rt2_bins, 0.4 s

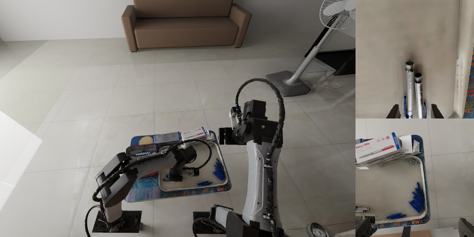R 275 -274 312, 48 0 -88, 1 -100 0, 93. L 198 -40 43, -1 1 -100, -100 5 1, 35. Camera -53 -47 824, 64 0 -76, 1 -100 1

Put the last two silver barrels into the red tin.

0 128 128 128 128 128 128 0 129 126 120 128 128 128 161
